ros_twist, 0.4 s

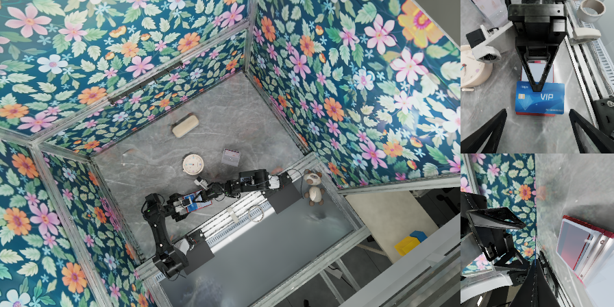R 174 141 85, 18 96 -21, -3 -20 -98, 1. L 182 193 107, -11 -64 -76, -98 18 -1, 94. Camera 51 -19 1388, 18 -12 -98, -54 -84 0

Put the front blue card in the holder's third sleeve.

right_twist: {linear: {x: 0.001, y: 0.001, z: -0.001}, angular: {x: 0.00, y: 0.00, z: 0.00}}
right_gripper: {position: 0.000}
left_twist: {linear: {x: -0.006, y: -0.002, z: -0.027}, angular: {x: -0.01, y: -0.03, z: -0.07}}
left_gripper: {position: 0.095}
